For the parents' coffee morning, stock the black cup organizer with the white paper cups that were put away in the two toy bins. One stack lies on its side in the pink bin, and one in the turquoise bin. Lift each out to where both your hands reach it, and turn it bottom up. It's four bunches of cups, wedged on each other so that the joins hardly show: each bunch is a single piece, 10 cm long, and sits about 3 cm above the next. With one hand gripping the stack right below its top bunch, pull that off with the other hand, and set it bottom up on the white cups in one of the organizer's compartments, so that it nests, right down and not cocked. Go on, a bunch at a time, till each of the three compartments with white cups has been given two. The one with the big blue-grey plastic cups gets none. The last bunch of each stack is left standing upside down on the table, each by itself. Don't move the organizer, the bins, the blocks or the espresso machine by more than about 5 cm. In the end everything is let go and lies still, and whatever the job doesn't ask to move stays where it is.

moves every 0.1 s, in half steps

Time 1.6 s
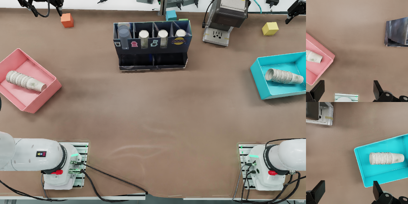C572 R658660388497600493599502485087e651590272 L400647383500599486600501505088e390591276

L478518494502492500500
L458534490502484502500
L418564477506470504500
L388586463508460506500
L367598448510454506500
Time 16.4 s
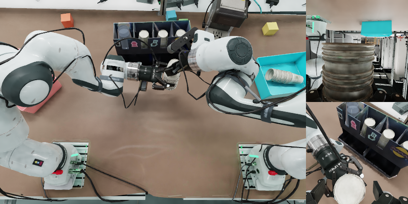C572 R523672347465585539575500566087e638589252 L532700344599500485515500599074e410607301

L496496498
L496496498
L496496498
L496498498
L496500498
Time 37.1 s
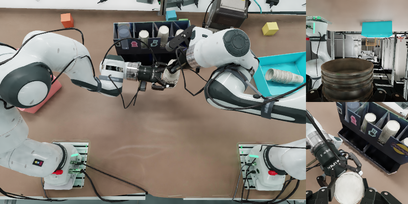C572 R524672346469588535575500566051e638589254 L531699343599501484516500599074e410607300

L502500502500500500460
L502500502500500500460
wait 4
R500484498
R500466498
R500432498
R498400500
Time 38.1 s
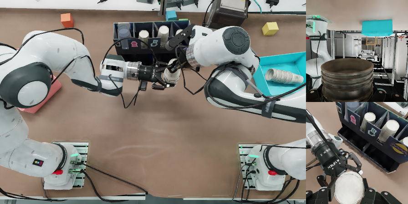C572 R524670346471589534575500566051e638589254 L532698343599499484516499599074e410607300

R496364500 L498506502
R492332500506500506490 L494518500
R502332520504500504490 L494518498
R516362540 L496506494
R531430592 L498496494
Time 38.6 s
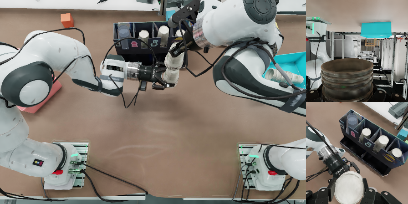C572 R523646347469588536576500565050e640589251 L532700344599501485515500599074e410607301

R536488636496498498490 L498492496
R536530668494498496490 L498490496
R532552682492498496490 L498490496
R528554686494498496490 L498490496
R528548686 L498490496
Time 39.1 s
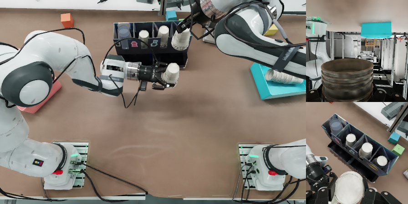C572 R532648376470590532576501565050e636591268 L532700344599501485515500599074e410607301

R530540684498500496490 L498490496
R532536684 L498492496
R532542674500500494490 L498496496
R532550668500498492490 L498500496
R524566634504498496490
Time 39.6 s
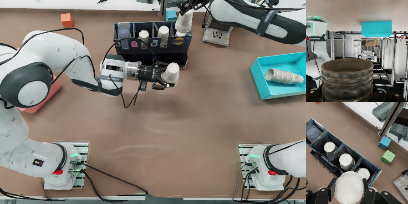C572 R538655403472591530576502565050e631598288 L531699344599501484516500599074e410607300

R517578604508498502490
R511584568512500504490
R510580540514500504490
R512554518512500500490
R516530506510498498490
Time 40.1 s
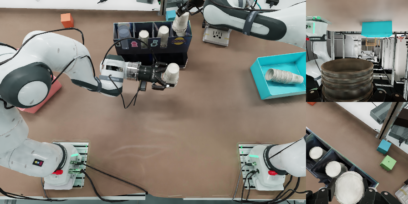C572 R537671416468589532576504565050e630605298 L531699343599501484516500599074e410607300

R520508504508498496490
R520498506508500496490
R522496506508500496490
R522496506506500496490
R520498502506500496490
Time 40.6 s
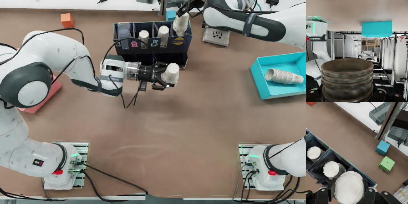C572 R538671417468588534576501565050e630604297 L531699343599501484516500599074e410607300

R514500498
R506500496
R500500494
hold
hold
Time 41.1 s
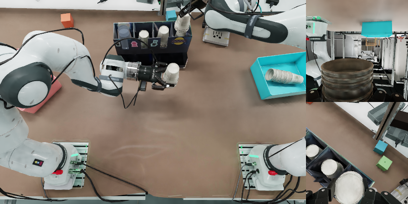C572 R540671416469588536575499566050e631603296 L531699343599501484516500599074e410607300

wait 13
R504518500
R508534498
R508556498
R508572496
R506556496
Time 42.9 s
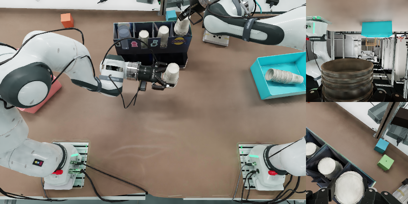C572 R540678416469588536575500566050e631604297 L531699343599501484516500599074e410607300

R506536496
R506514498
R508502498
R508500498
R508500498
R508500498
R508500498
R508500496
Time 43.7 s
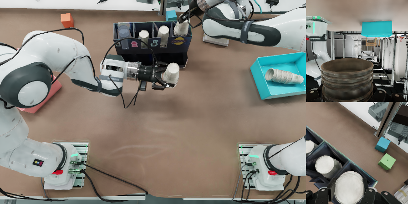C572 R540681416469588535575500566050e631605298 L531699343599501484516500599074e410607300

R506500496
R504498496
R504498496
R502498496
hold
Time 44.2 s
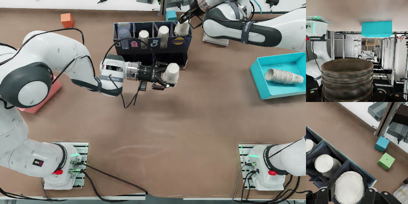C572 R541681416469588536575500566050e631604297 L531699343599501484516500599074e410607300

hold
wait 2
R498516502
R498530502
R496552502498500498490
R492566502
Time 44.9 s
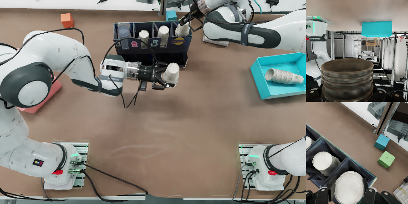C572 R542685415470589536576499565050e631604297 L531699343599501484516500599074e410607301

R488574506498500496490
R484580508
R484572510
R486564510498498498490
R490554508
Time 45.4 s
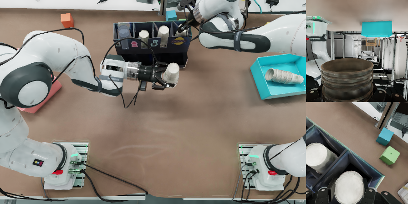C572 R542696415472589535576498565050e629607300 L531699343599501484516500599074e410607301

R490548508
R490532508
R490522508
R490514506
R490514506
R490514506
R490514506
R490514506
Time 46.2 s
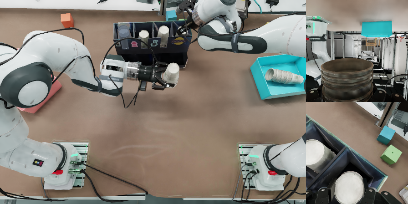C572 R541700415472590535575498566050e629608302 L531699343599501484516500599074e410607301

R492514506
R492514506500500500515
R492514506500500500515
R492514506500500500515
R494512506500500502509
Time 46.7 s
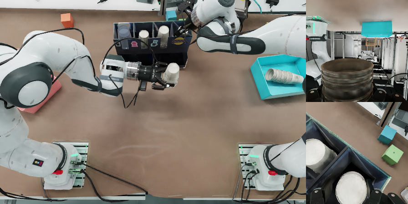C572 R541702415473590535575498566066e628609302 L531699343599501484516500599074e410607301

R498502508
R502492510
R502490504
R502492502
R502494500
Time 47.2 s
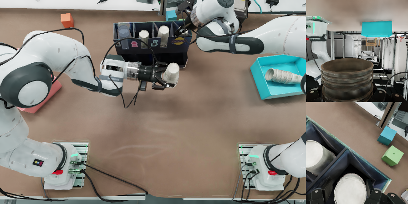C572 R540703416472589535575498566065e628610303 L531699343599501484516500599074e410607301

R502496498
R502496496
R502470496
R504444494
R502406488
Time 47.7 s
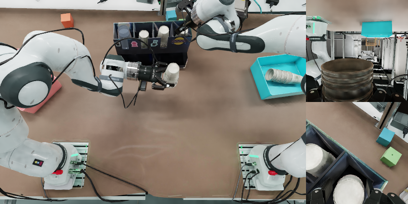C572 R540699417472589536576497565065e628609302 L531699343599501484516500599074e410607301

R500376476
R493366440498498502522
R483366406498498504522
R475384368498498506520
R472402342498500506508
